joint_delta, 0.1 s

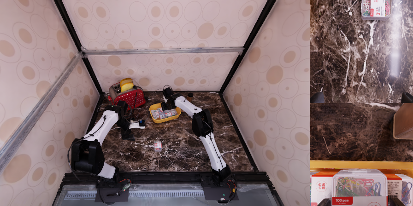R joints 29 143 127 -49 5 10, 518 -38 49, 42 13 -90, 29 -96 0, 62. L joints -11 86 69 -72 23 79, 242 195 142, -4 -40 -92, -100 -1 4, 89. Camera -140 57 880, 65 0 -76, 0 -100 -1

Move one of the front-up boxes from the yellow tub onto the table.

L499491504502512505501
